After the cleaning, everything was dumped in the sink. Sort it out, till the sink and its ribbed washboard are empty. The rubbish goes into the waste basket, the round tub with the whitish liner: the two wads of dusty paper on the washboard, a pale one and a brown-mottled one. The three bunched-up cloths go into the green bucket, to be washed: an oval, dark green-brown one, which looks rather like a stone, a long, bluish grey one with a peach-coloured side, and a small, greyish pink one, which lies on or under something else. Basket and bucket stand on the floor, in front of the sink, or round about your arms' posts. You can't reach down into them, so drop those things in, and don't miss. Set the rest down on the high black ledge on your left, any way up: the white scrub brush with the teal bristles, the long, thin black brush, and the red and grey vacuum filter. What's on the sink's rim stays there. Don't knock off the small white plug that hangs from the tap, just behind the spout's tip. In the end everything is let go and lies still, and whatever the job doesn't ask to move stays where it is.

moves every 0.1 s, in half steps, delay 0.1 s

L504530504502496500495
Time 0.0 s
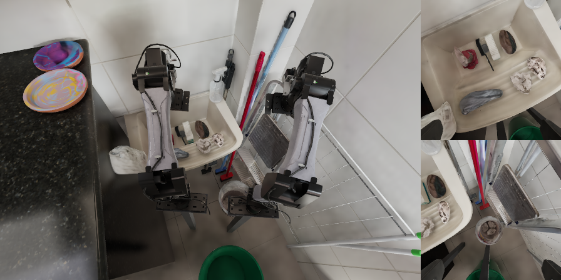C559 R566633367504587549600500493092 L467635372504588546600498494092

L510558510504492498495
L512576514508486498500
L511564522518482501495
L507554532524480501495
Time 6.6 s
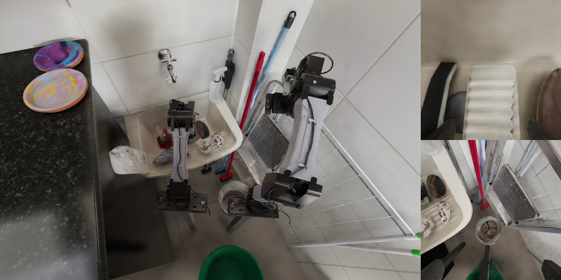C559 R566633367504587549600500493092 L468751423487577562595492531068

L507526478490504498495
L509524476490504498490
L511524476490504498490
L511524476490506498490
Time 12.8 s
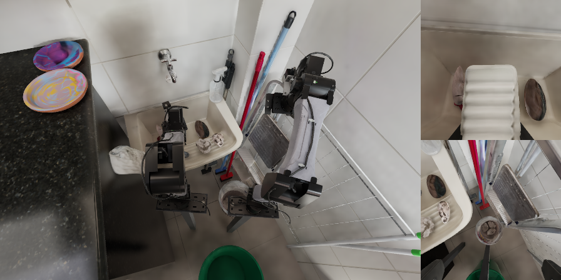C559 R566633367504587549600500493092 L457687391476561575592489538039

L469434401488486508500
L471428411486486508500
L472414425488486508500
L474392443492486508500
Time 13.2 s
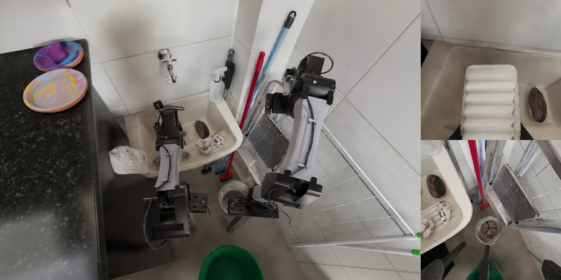C559 R566633367504587549600500493092 L452669379468555577589490544039

L476384451496486508500
L477386455494486508500
L477386457494484506500
L475386459496484506500
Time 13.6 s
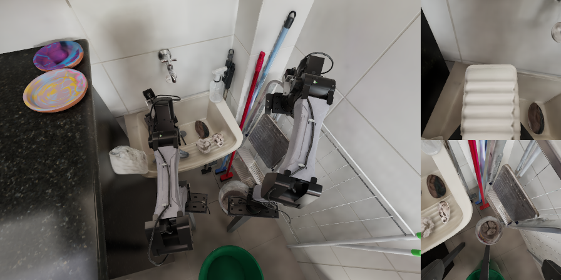C559 R566634367504587549600500493092 L449644374461547579587490549039

L475384459498484506500
L475386463498484506500
L475388467496484506500
L475388471496484506500
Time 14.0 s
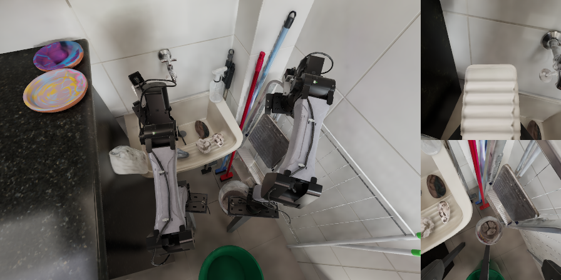C559 R566634367504587549600500493092 L446618367453536581583488554039

L473396477494484506500
L473398479494484506500
L475396479494484506500
L469398473494480506500
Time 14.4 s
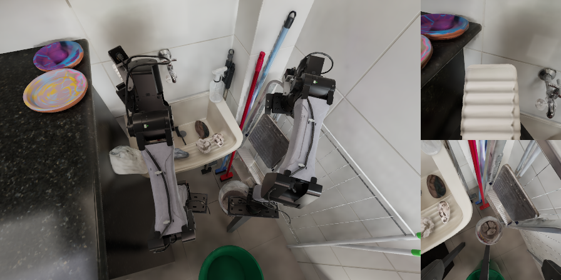C559 R566634367504587549600500493092 L443593361445527579579487559039

L461404467494478504500
L446430450490468502500
L434450438486462498500
L434490438480462493500
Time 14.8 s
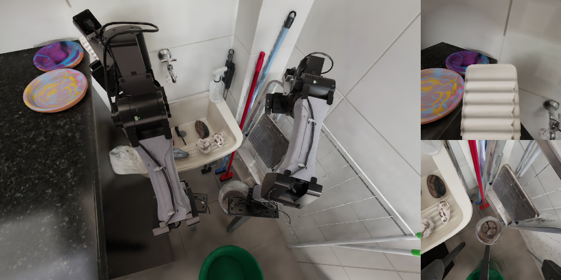C559 R566634367504587549600500493092 L436570352433517573571484569039

L436516444478464489500
L441538456476472485500
L443542460479474483500
L445540462483476483500
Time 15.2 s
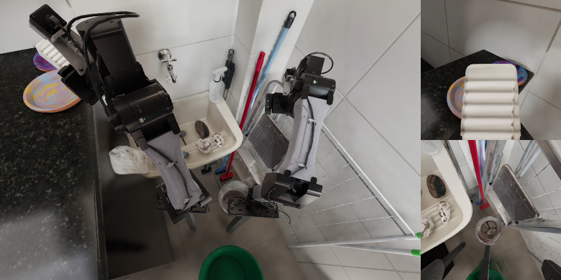C559 R566634367504587549600500493092 L426565336417518552550485585039

L451540470485480484500
L455538465487480484500
L457534459491478484500
L459532461493480484500
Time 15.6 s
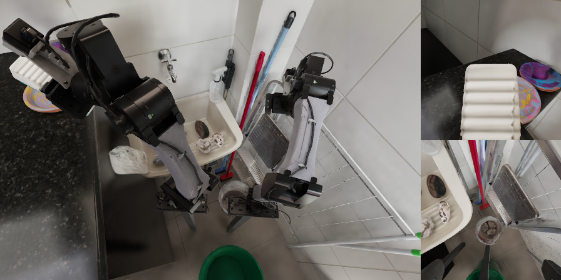C559 R566634367504587549600500493092 L420567324409522534532487594039

L463532457493478484500
L465532453495478484500
L467532457495480484500
L472532451497478482500
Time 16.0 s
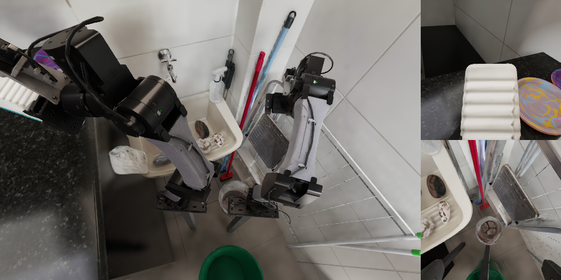C559 R566634367504587549600500493092 L417568312404525515512487598039

L474530447499478482500
L474530449499478484500
L476536447499478482500
L476536443501478480500
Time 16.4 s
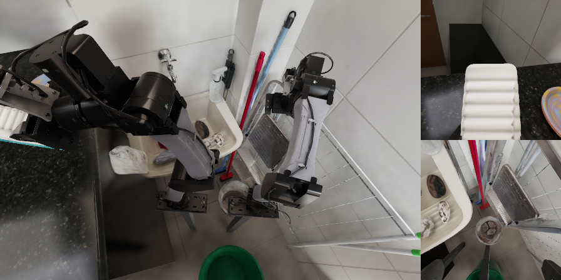C559 R566634367504587549600500493092 L417568299404526496493487599040

L476538443501480480500
L478534439503480482500
L478536439505480482500
L476536441505482482500
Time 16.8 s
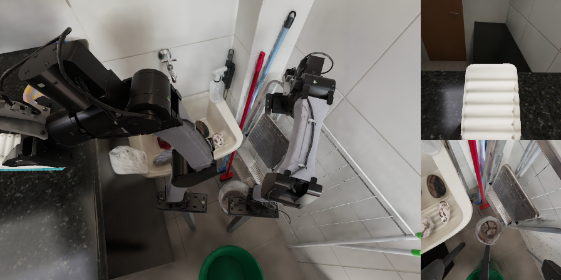C559 R566634367504587549600500493092 L418570287407529477473488595040

L474536437507480482500
L472534437507482482500
L474530439509482484500
L473528455506490486500
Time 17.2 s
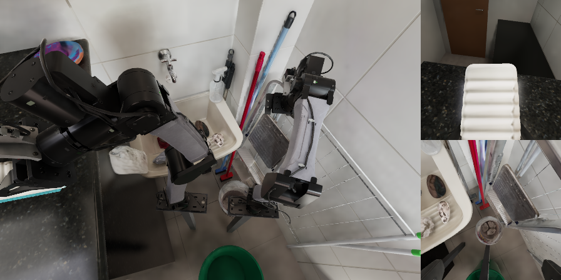C559 R566634367504587549600500493092 L419571275414532461455488589040

L477528465508494488500
L473530467508496488500
L477528469508496488500
L473528473508498488500
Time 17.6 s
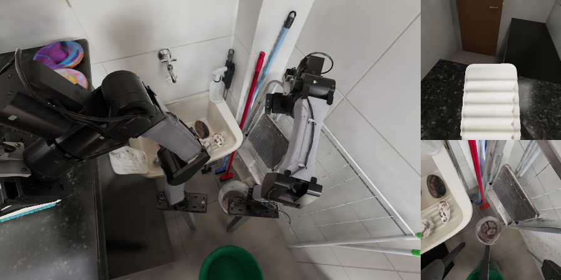C559 R566634367504587549600500493092 L419572268418534453447489584040

L471528475508498490500
L473528477508500490500
L475526475508498490500
L477520475506498492500
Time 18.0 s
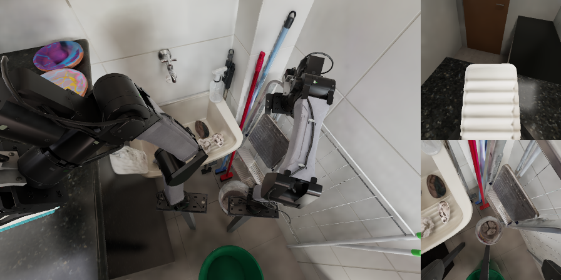C559 R566634367504587549600500493092 L419574264421536450443489582040

L473520477506500492500
L473522481506502492500
L474520487506502492500
L472520491506504492500
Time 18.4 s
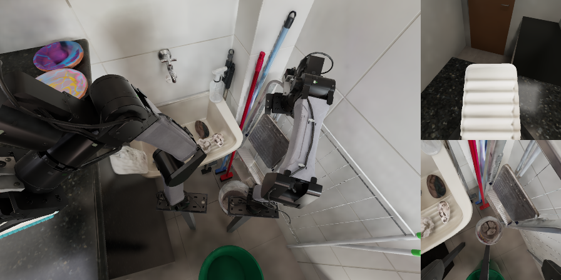C559 R566634367504587549600500493092 L419574262423536448441489580040

L472520491506504492500
L472522493506506492500
L472522493506506492500
L476520495506504492500
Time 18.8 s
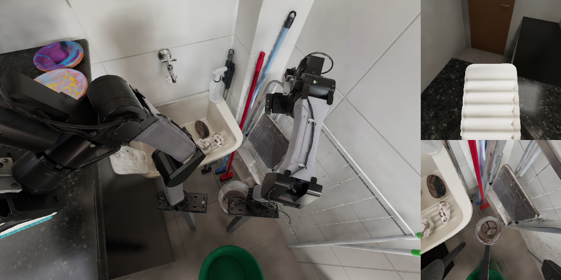C559 R566634367504587549600500493092 L418574262423537448441489580040

L482516497506504494500
L492510502
L502502506
L506496508
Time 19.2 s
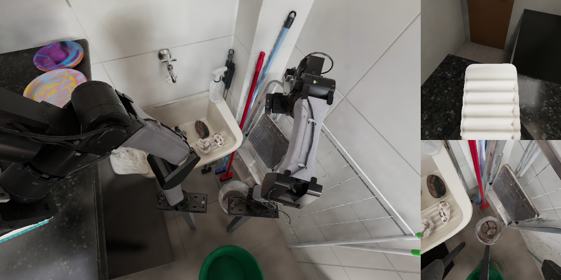C559 R566634367504587549600500493092 L415577260424541450441489580040

L506494506
L506494504
L506494504
L504496502
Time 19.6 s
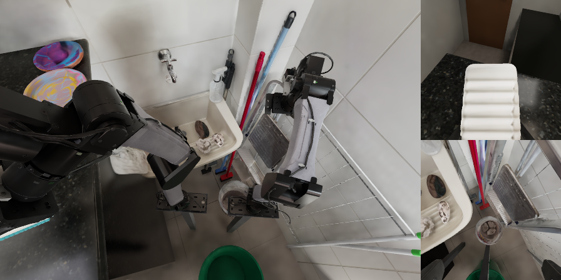C559 R566634367504587549600500493092 L415577261423541451442489581040

hold
hold
hold
L496502498
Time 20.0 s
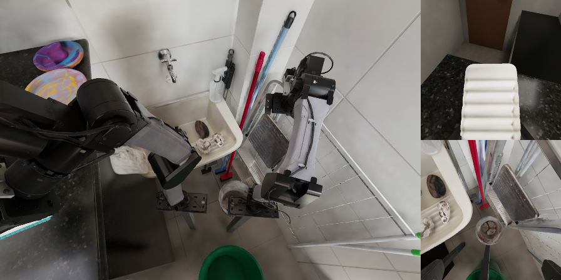C559 R566634367504587549600500493092 L416576261423540450442489581040

L496502496
L496502496
L496502496
L496524498504500494500
L496540498508500488500
L500542498508500488500
L502514500
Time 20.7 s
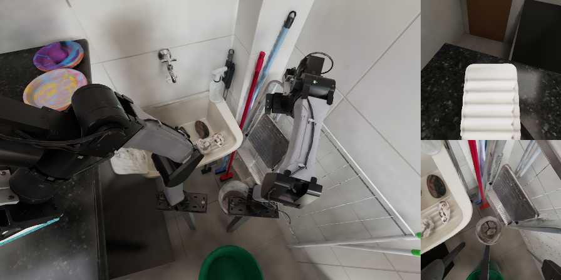C559 R566634367504587549600500493092 L416582261426548452441489580040

L504510502502500498500
L504506502500500500500
L502512502502500498500
L502518500502500496500
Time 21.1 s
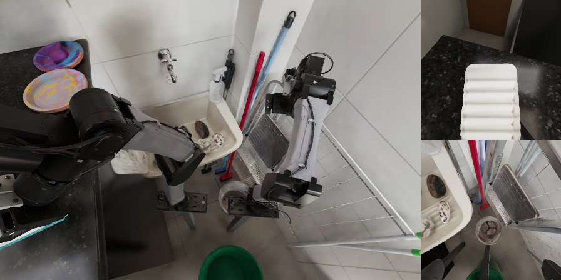C559 R566634367504587549600500493092 L416585261427550453441489580040

L500524500506500492500
L500532500506500488500
L500538498508500486500
L500540498510500486500
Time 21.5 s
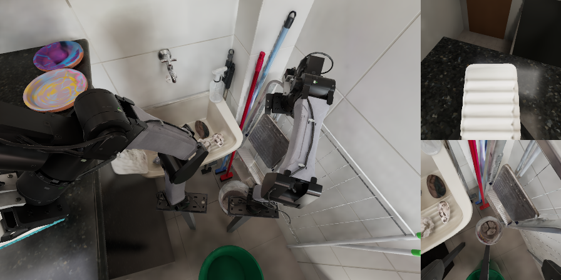C559 R566634367504587549600500493092 L416584261426549453441489580040

L500540498511500484500
L498540498511500484500
L498540498511500484500
L498540498511500484500
L498540498511500484500
L498540498511500484500
L502538500511500484500
L502536500510500486505
L504536502510500486500
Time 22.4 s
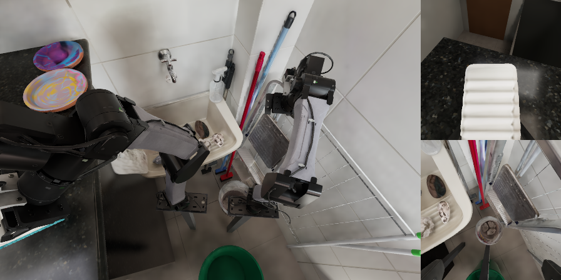C559 R566634367504587549600500493092 L416584261426548453441489580040

L506532502508500488500
L506528504508500488500
L506526504506500488500
L506528504508500488500
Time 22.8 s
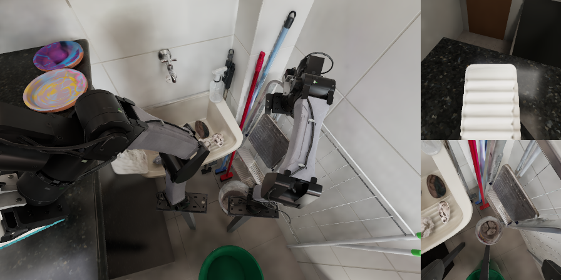C559 R566634367504587549600500493092 L416585261426548453441489580040

L506530504508500488500
L506530504508500488500
L506528504508500488500
L506526504506500488500
L506528504508500488500
L506528504508500488500
L506528504508500488500
L506528504508500488530
L506528504508500488530
L504516502504500494518
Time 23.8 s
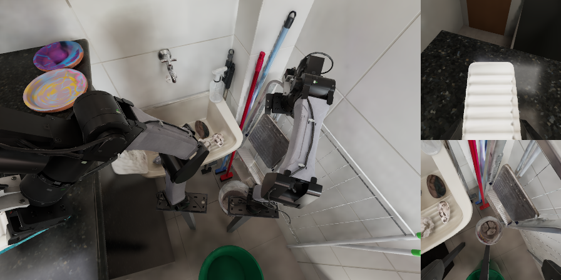C559 R566634367504587549600500493092 L417589262429554455441489580060

L498488498496500506500
L502470500492500512500
L504466500490500514500
L504466500490500514500
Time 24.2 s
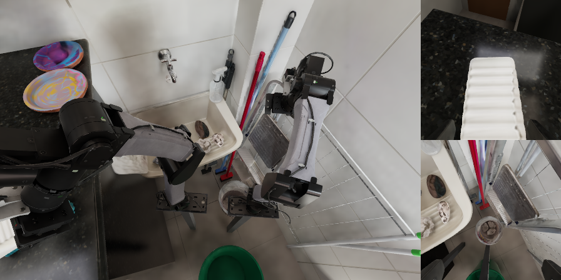C559 R566634367504587549600500493092 L416594261433561458440489579069

L502468500492500512500
L498474498492500510500
L494484496496500506500
L494492494
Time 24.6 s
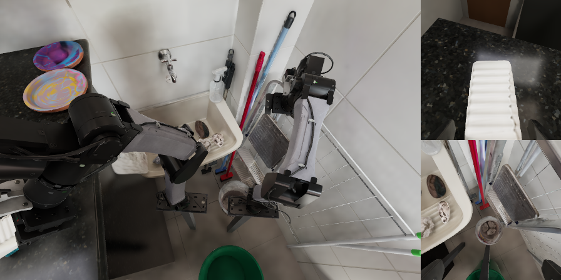C559 R566634367504587549600500493092 L417590262430556456441489580069

L496498496
L496498498
hold
hold
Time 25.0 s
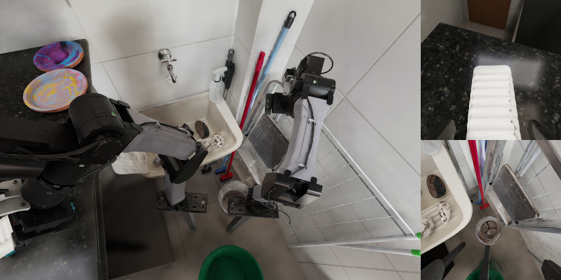C559 R566634367504587549600500493092 L417589261430555455440489580069

L496506498
L496508498
L496508498
L498506500
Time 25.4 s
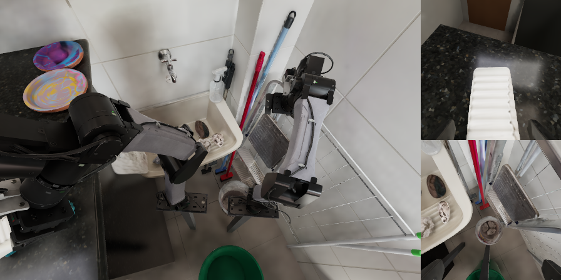C559 R566634367504587549600500493092 L416589261429555455441489580069

L500504500
L500504502
L500504502
R478520503496496500500 L511492524496508502500
R456540505494492500500 L521478547490516508500
R440560506490490500500 L532468565486522512500
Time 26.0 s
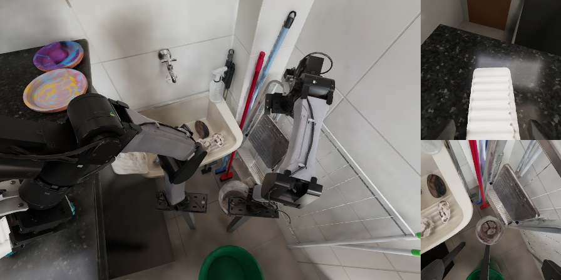C559 R564635367502588547600500495092 L416589262429555455441489580069

R438558506494492498500 L531468581486530512500
R444548510498494496500 L521474581490532512500
R446544512502496496500 L506488576494534506500
R446546512502496496500 L496500572496536502500
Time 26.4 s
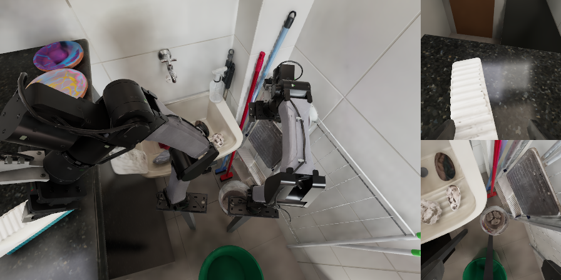C559 R552647367497592539600501505092 L420584274420547463455492589069

R446548512500496498500 L492504570496536500500
R446546514500496498500 L498504568496536500500
R445548516500496498500 L502498568496534502500
R443556516498496498500 L504498568496534504500
